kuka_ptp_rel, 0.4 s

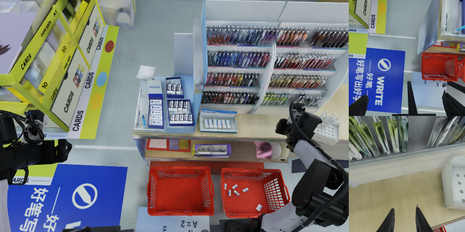R joints -30 105 61 2 -6 -8, 434 -540 89, 71 -28 -65, -34 -94 4, 25. L joints 13 77 99 -84 7 12, 273 356 307, 49 -1 -87, 0 -100 1, 92. Camera 47 -8 871, 49 -3 -87, -5 -100 0

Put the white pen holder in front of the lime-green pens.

R: PTP_REL {A1 -4.61, A2 5.03, A3 7.64, A4 -2.01, A5 -2.40, A6 -2.08}
R: GRIP(24.5)
